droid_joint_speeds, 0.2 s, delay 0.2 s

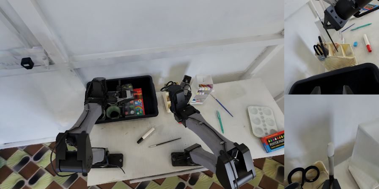R joints 23 65 38 -4 41 25, 342 -199 196, 85 -35 -40, -40 -92 -5, 4. L joints -3 77 45 -8 73 63, 287 57 214, 17 -96 -21, -92 -8 -39, 29. Camera -89 15 900, 49 0 -87, -2 -100 -2

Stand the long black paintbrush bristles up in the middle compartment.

[-0.02, 0.09, -0.09, 0.15, -0.04, -0.01, 1.00, 0.00, 0.00, 0.00, 0.00, 0.00, 0.00, 0.68]
